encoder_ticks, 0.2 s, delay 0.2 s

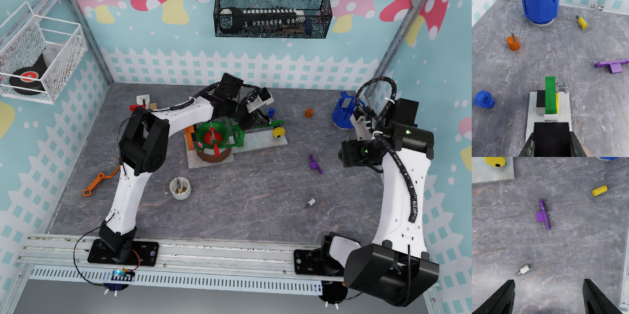R joints -16 62 70 -72 -12 -22, 238 -336 230, 48 8 -87, 15 -99 0, 59. L joints -34 129 106 -18 34 26, 443 -103 128, 20 -80 -56, -97 -25 1, 26. Camera -198 -32 845, 56 2 -83, 5 -100 1
1863,2751,2849,1234,1909,1801,59,1663,3516,3248,1839,2430,2347,26

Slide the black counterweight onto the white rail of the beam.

1863,2751,2849,1234,1909,1801,60,1656,3526,3259,1846,2428,2349,0
